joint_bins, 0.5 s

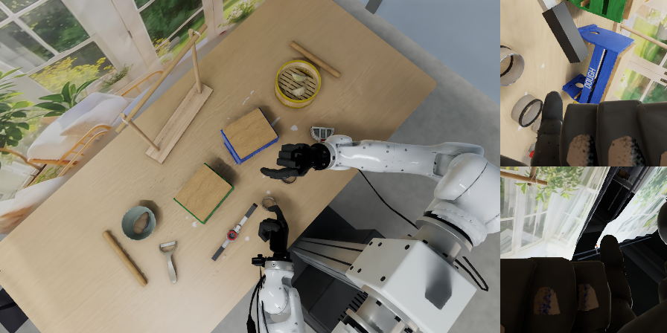R joints -99 -53 60 -101 -90 -3 -59, 351 -35 245, 31 85 -42, -40 -29 -87, 37, tips -11 -130 179, -4 -186 184, 3 -140 115, 13 -136 104, 23 -130 90. L joints 126 -52 -64 -122 144 -1 13, 261 62 100, 46 -5 -89, 57 -75 33, 51, tips -40 122 185, -38 193 187, -9 137 114, 2 136 103, 13 133 91. Camera 287 129 1130, 12 -16 -98, -75 -66 1

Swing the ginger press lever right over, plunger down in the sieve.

128 128 128 128 128 128 128 104 128 128 128 128 128 128 128 128 128 128 128 128 128 128 128 99 119 149 138 182 96 99 146 128 128 128 128 128 128 128 128 128 128 128 128 128 128 128
